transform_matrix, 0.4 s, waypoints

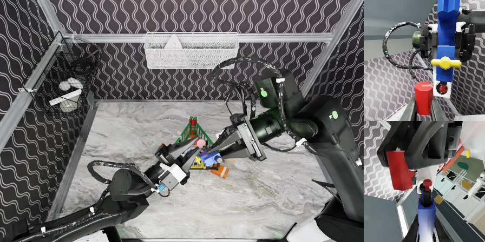R 108 -6 496, -40 89 -23, -64 -45 -63, 16. L 164 23 450, 37 -75 55, -52 -66 -55, 19. Camera -125 56 891, 63 1 -78, 0 -100 -1
right matrix: 0.660 -0.636 -0.399 0.108 0.104 -0.449 0.888 -0.006 -0.744 -0.628 -0.230 0.496; gripper: 0.016
left matrix: -0.774 -0.516 0.366 0.164 0.085 -0.659 -0.747 0.023 0.627 -0.548 0.554 0.450; gripper: 0.019

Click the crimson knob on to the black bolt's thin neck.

right matrix: 0.662 -0.636 -0.397 0.108 0.104 -0.447 0.888 -0.006 -0.743 -0.629 -0.230 0.496; gripper: 0.001
left matrix: -0.771 -0.521 0.365 0.161 0.089 -0.656 -0.749 0.020 0.630 -0.545 0.552 0.450; gripper: 0.007
